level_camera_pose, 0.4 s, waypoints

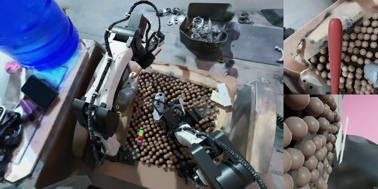R 217 729 150, 78 30 55, 23 -95 20, 83. L -26 570 349, 28 93 22, 63 -1 -78, 10. Camera 776, -9 94 32, 100 10 0
R554682288578530555523405520083 L494643337528593522563499422010

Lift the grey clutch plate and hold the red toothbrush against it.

R554682289578530555524405518070 L493642337528593522563499422000
